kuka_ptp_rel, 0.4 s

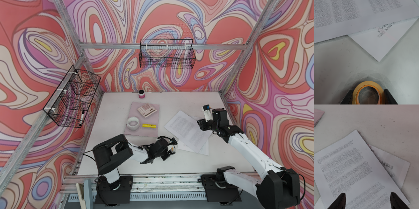R joints 11 64 44 -24 -2 -2, 320 -235 165, 69 17 -70, 25 -97 0, 56. L joints -60 98 30 25 0 0, 190 -28 22, 36 -64 -68, -87 -50 0, 37. Camera -115 72 873, 63 -2 -78, -2 -100 1

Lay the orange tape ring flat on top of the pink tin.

L: PTP_REL {A1 6.69, A2 -13.81, A3 1.47, A4 -14.34, A5 1.36, A6 1.03}
L: GRIP(33.7)
